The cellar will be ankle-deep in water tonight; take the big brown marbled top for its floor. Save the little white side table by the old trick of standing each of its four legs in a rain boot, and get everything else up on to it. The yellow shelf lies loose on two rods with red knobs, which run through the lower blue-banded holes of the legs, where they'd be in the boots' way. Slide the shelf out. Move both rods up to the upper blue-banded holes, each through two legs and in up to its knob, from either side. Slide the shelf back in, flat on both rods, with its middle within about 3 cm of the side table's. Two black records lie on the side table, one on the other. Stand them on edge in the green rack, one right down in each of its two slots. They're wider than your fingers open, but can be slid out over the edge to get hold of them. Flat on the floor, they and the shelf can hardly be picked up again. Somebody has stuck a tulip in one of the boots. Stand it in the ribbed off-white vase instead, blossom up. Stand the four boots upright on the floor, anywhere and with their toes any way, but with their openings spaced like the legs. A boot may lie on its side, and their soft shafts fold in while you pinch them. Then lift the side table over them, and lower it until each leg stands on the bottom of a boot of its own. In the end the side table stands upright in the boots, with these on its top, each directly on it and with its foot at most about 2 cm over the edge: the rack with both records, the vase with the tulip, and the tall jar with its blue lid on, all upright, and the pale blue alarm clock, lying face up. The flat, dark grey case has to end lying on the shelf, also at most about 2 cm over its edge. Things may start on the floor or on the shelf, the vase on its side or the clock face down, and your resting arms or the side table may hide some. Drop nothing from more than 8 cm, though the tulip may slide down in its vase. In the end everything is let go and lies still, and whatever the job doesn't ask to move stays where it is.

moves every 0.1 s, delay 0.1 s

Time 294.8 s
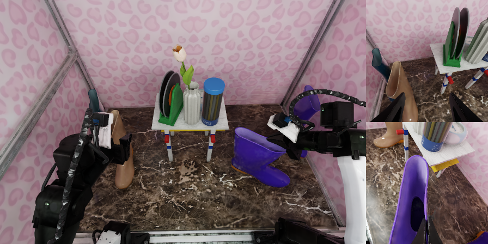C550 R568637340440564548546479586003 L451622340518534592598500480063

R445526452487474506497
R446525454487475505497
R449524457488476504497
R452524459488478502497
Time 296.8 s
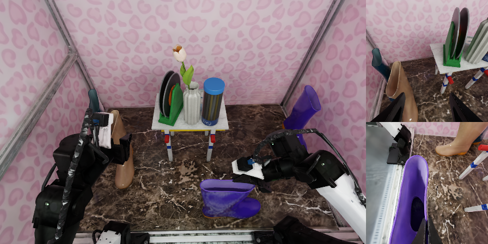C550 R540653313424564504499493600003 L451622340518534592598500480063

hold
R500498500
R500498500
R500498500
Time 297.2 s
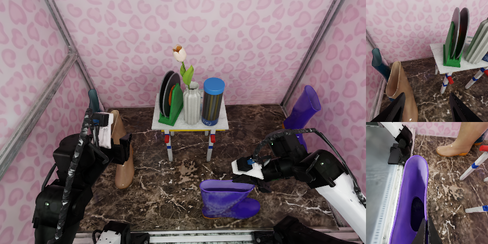C550 R540653313423564503499493600003 L451622340518534592598500480063

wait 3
R500498500
R500504501501501499497
R500509503502501497497
R500514503502501497497
R500518504501501498497
R501520505501502498497
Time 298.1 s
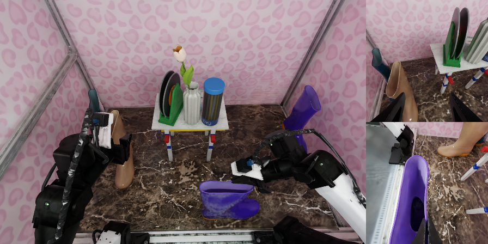C550 R539654312423564502497493600003 L451622340518534592598500480063

R502519504501502498497
R502517504502502498497
R502516504502502498497
R502513505502502498497
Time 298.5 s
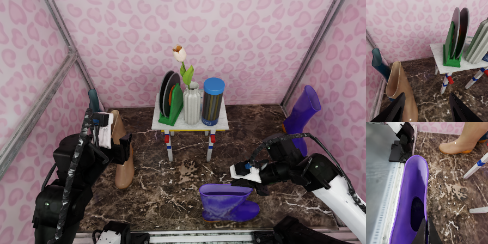C550 R539658312424565501497494600003 L451622340518534592598500480063

R501510505502502498497
R501510506501502498497
R501510506501502498497
R501510506501502498497
R501510506501502498497
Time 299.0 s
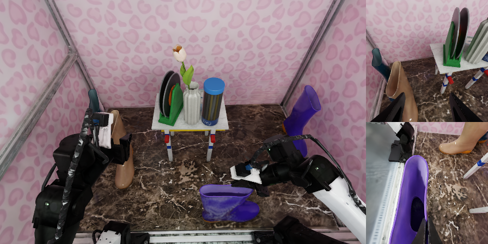C550 R540658312424564502497494600003 L451622340518534592598500480063

R501510506501502497497
R501510506500502497497
R502510505500501496497
R503509503500501496497
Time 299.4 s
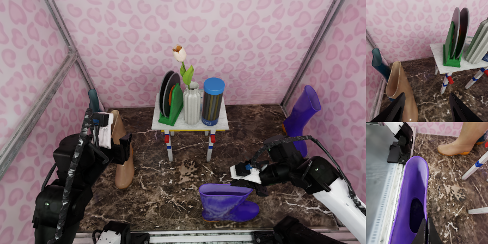C550 R539658312423563503498493600003 L451622340518534592598500480063

R503508502500501496497
R504507501500501496497
R504507501500501496497
R504507501500501497497
R504507501500501497497
R504506501500501497497
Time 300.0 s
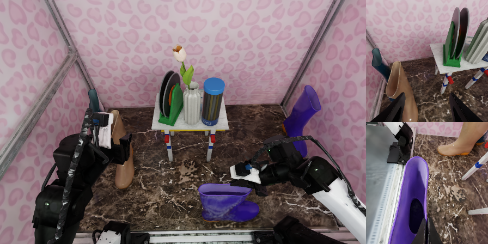C550 R539658312422563503498492600003 L451622340518534592598500480063

R503506500500500496497
R503506500500500496497
R503506500500501496497
R504506501500501496497
R504506501500501496497
R504506502500501497497
R504506501500501497497
R503506501500501497519
R503506500500500497519
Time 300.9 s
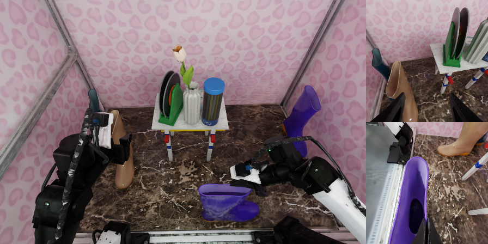C550 R539659312422563504498491600005 L451622340518534592598500480063

R503505499499501497515
R503503497497501497500
R503503496496501497500
R504503497496502497500
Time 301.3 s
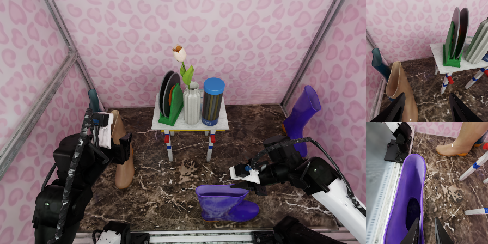C550 R539659313423563505497488599021 L451622340518534592598500480063

R503503498496502498500
R503502498497502498500
R504490494496499504500
R505477490496496510500
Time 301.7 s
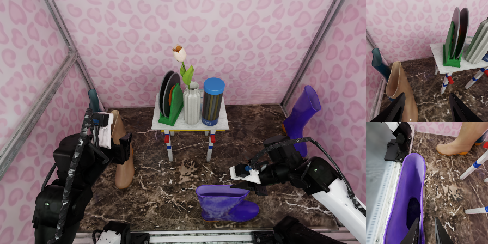C550 R539659313423564505497490599021 L451622340518534592598500480063

R511470495498498514500
R513465501501499517500
R522468517505505516500
R530474530507510514500
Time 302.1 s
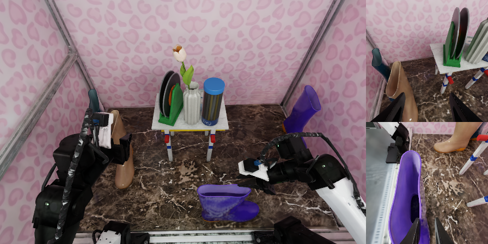C550 R546657315422562507506496600021 L451622340518534592598500480063

R536478541507515512500
R537478545508516512500
R539477548510517512500
R540476552511519512500
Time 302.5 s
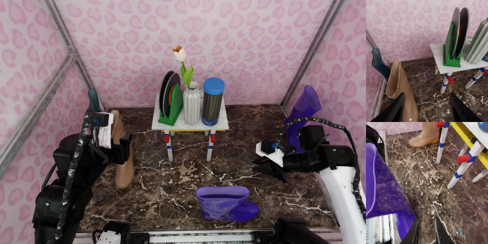C550 R562657330426562526532499595021 L451622340518534592598500480063

R542476554512520511500
R543473557513521510500
R545471560514523509500
R547471562513524508500
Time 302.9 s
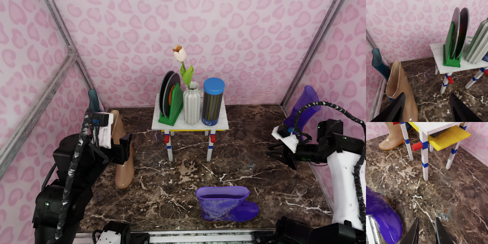C550 R579658345434560544557502582021 L451622340518534592598500480063

R549471563513524507500
R552471564513525506500
R554472563513526505500
R555471562513526504500
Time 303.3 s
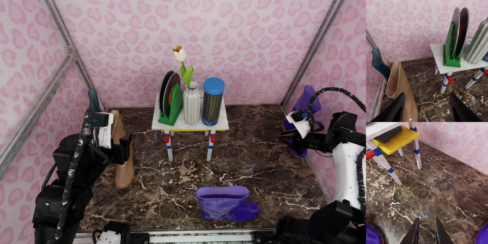C550 R595658362447558562577504563021 L451622340518534592598500480063

R556470562513526504500
R557468562513526503500
R557469561513526503500
R557468560513527502500
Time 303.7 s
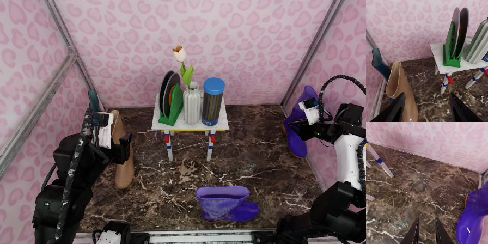C550 R612659378466558574592506538021 L451622340518534592598500480063

R557468560513527502500
R558467559512526501500
R555467558512525501500
R552467556512523501500
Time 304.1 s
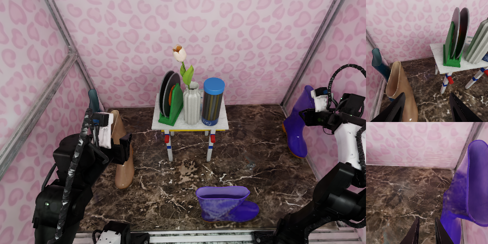C550 R630660394488559580599508509021 L451622340518534592598500480063

R539468548513516500500
R529468541513510499500
R514468529513504499500
R504467521513500498500
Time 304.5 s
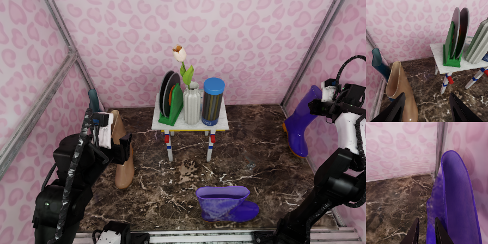C550 R644660406505560580599508488021 L451622340518534592598500480063

R497468515513498498500
R495468514513496498500
R495468514513496498500
R495468514513495498500
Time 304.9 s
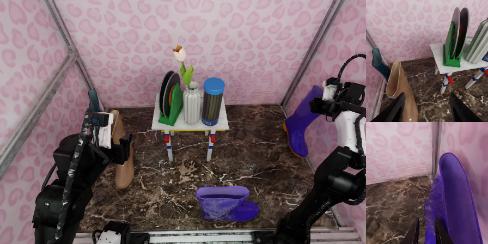C550 R646660407507560580599508485021 L451622340518534592598500480063

R495469513513495498500
R495474511511496498500
R497482507508497498500
R498488504505498499500
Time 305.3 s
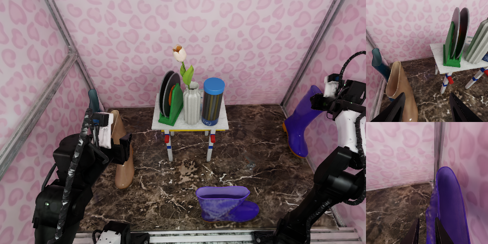C550 R645654409505553585599509488021 L451622340518534592598500480063

R499492501503499499500
R499495499
R500497498
R500498498
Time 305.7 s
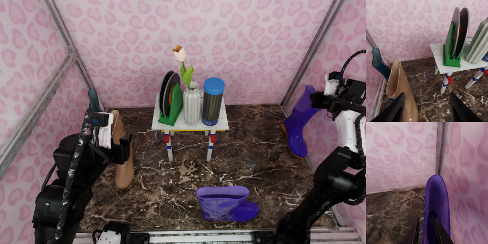C550 R645652411505550587599508490021 L451622340518534592598500480063

R500499498
R500499498
R500499498
R500499498
R500499498
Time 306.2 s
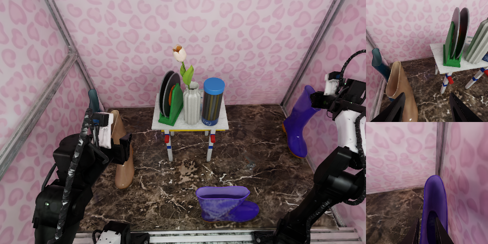C550 R645652411505549587599508490021 L451622340518534592598500480063

hold
R500502499
R500503499
R500503499
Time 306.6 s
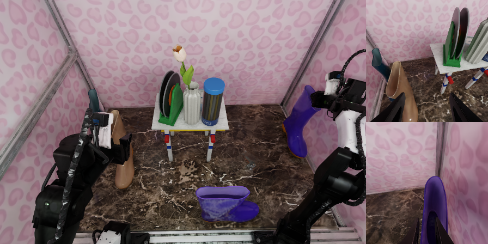C550 R645651410505549587599508490021 L451622340518534592598500480063

R500504496498504500500
R499505493498508500500
R494507490497509501500
R491509490498508501500
R495507495499505501500
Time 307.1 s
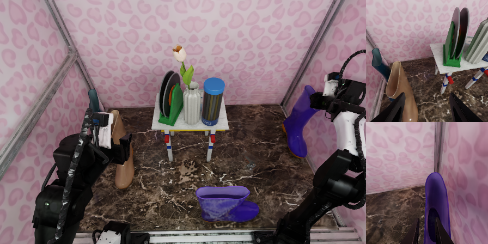C550 R642652408509551586599508485021 L451622340518534592598500480063

R500506498499504501500
R504515502495503501500
R504526503490502501500
R503531507489501501500
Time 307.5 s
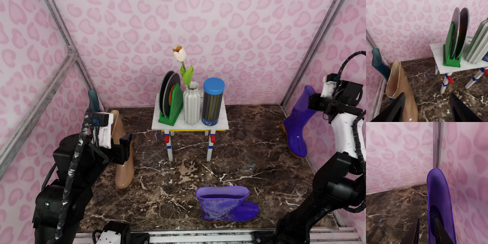C550 R641652406511552584598508482021 L451622340518534592598500480063

R503534512488500502500
R503532511490500502500
R503526507492500501500
R503520503494500500478
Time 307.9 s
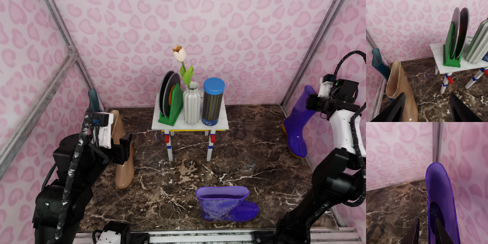C550 R641657408511558581598509480021 L451622340518534592598500480063

R503514503496500500478
R502513504497499500492
R502513505
R502513504
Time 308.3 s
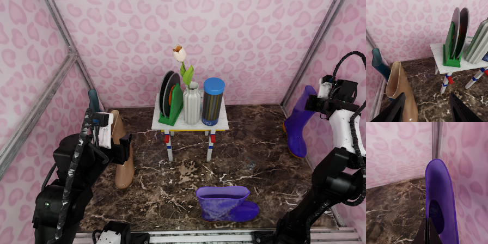C550 R642658408511560580598508480003 L451622340518534592598500480063

R502513504
R501513503
R501512503
R501512503
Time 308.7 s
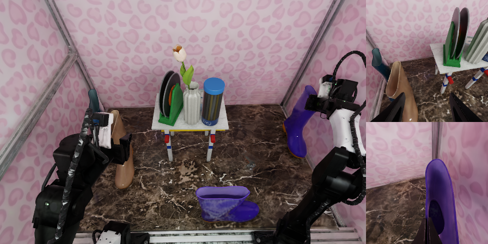C550 R642658408511560579598508480003 L451622340518534592598500480063

R501512503
R501512502
R501512502
R501512502
R501512502
R501512502
R501512502
R501512502
R501512502
R501512502
R499504499496500501497
R498496497495500501497
R498486496495500501497
R496476494496500501497
R497466493499500500497
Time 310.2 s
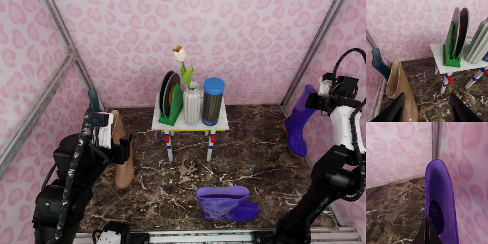C550 R643657410510562578598508480003 L451622340518534592598500480063

R497456493502500499497
R497457492504500498497
R497460494507500497497
R498461495509500496497
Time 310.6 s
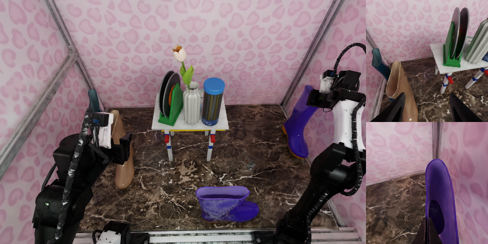C550 R642656410509568573597510479003 L451622340518534592598500480063

R499461497509500495497
R499461497509500495497
R499461497510500495497
R499462498510500495497
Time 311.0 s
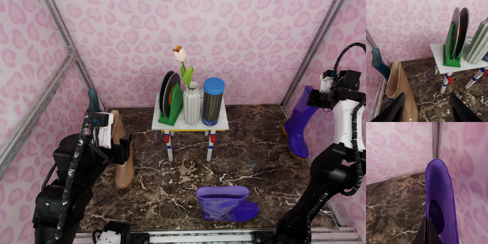C550 R642656409509568572597510479003 L451622340518534592598500480063

R500463499510500495497
R500464499510500495497
R500467500509500496497
R501475501507500496497
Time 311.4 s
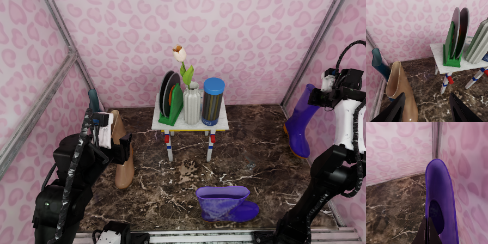C550 R642651408510566574597509479003 L451622340518534592598500480063

R502487504505500498497
R502499504
R501507503
R501509502
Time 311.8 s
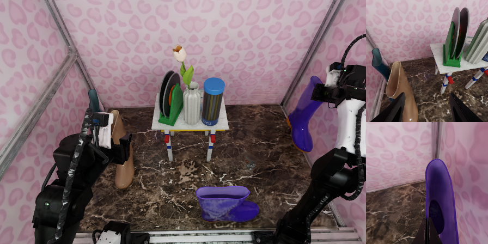C550 R642644409512560579598507480003 L451622340518534592598500480063

R500509502
R500509502
R500509501
R500509501
R500509501
R500506501
R500504501
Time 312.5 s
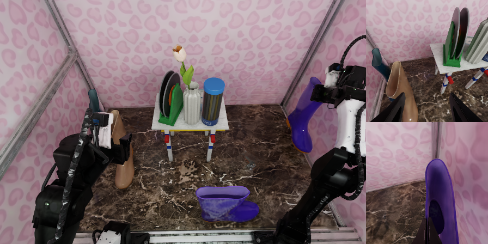C550 R642646409512561578598507480003 L451622340518534592598500480063

R500502501
R500502501
R500502501
R500502501
R500502501
R500502501
R500502501
R500502501
R500502501
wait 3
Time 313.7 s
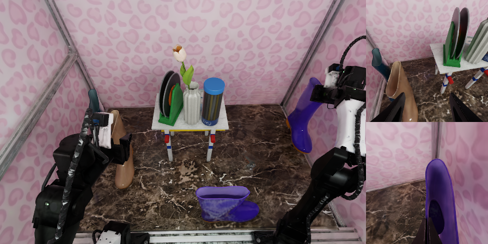C550 R642646409512561578598507480003 L451622340518534592598500480063

hold
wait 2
R490497485498494500497
R480494470496489499497
R471488452494484499497
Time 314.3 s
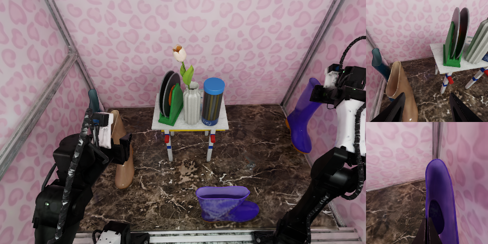C550 R641647409510562578598508482003 L451622340518534592598500480063

R463477435494482499497
R460465425496481498497
R460463422497481497497
R456472426496479497497
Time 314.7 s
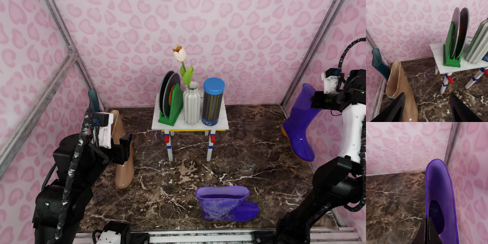C550 R632642395498565576600507497003 L451622340518534592598500480063

R452484430493477499497
R446495434491475500497
R443499435491474501497
R439498437493473501497
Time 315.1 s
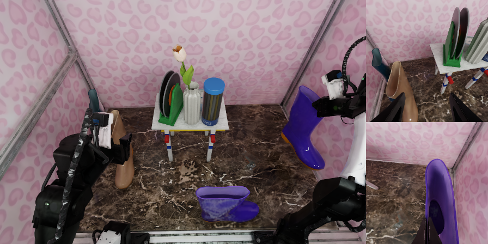C550 R621634378486566574599502516003 L451622340518534592598500480063

R435496438496471501497
R431498442498468502497
R428501446499466503497
R426505450501464505497
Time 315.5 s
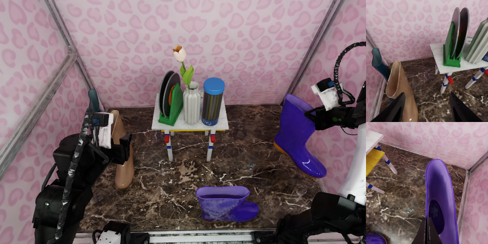C550 R606631363472567568592499540003 L451622340518534592598500480063

R427506452502463506497
R428506453502463506497
R429504454503464506497
R430503455503464507497
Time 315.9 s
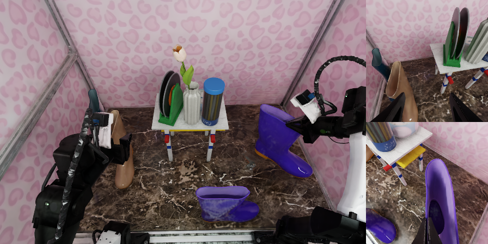C550 R586633353450565557573497568003 L451622340518534592598500480063

R432503455503465507497
R432504458502465507497
R433507461501465507497
R436514475498467505497
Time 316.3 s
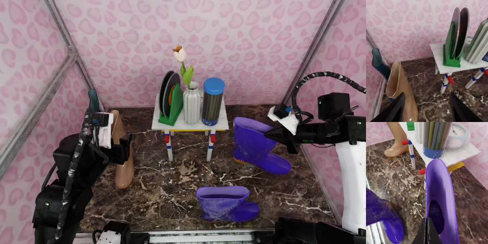C550 R565635343432562539545494589003 L451622340518534592598500480064

R439521488494468504497
R447528504491473501497
R453534515488476500497
R469532510489484500497
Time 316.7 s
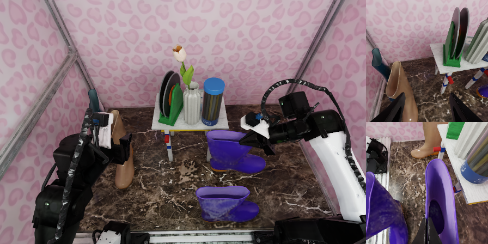C550 R546642342424563513515498599003 L451622340518534592598500480064

R482525500492489501497
R493510489495493502497
R497504484495495502497
R499502482493496502497
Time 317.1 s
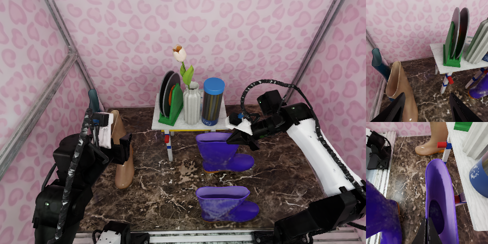C550 R540650348424565504506501600003 L451622340518534592598500480064

R500502482493496502497
R500502482492496502497
R500501482492496502497
R500501482492497502497
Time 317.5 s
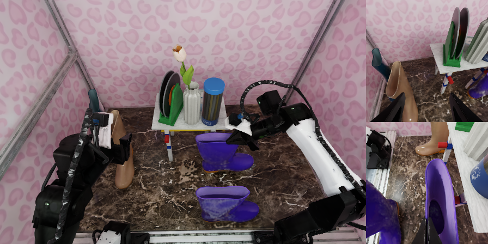C550 R540650348424565504505500600003 L451622340518534592598500480064

R500501483492498502497
R500500486493499501497
R501498489495499501497
R501497493
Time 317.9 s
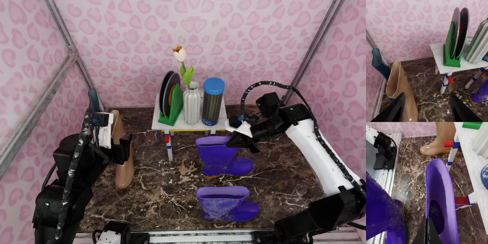C550 R539651345423564499503506600003 L451622340518534592598500480064

R500497496
R500497499
R500497500
R500498501
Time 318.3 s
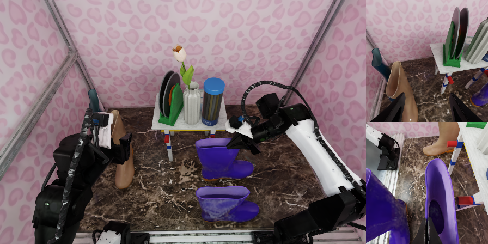C550 R539651343423564497502508600003 L451622340518534592598500480064

R500498501
hold
hold
hold
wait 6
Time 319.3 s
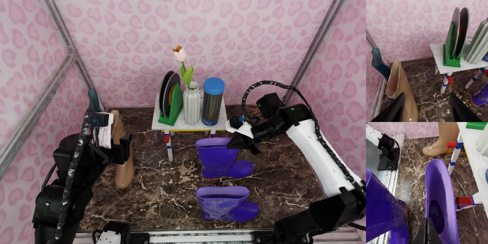C550 R539651343423564497502507600003 L451622340518534592598500480064

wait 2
R501503498500501496497
R501506496500502493497
R500507493500501492497
R500507491500501492497
R502507495500501493497
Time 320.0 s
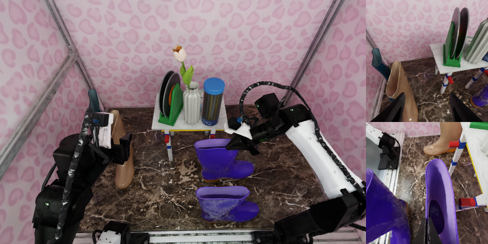C550 R538651342424565497502507600003 L451622340518534592598500480064

R503507498500502494497
R504508500500502494497
R504508501500502495497
R504507501500501495497
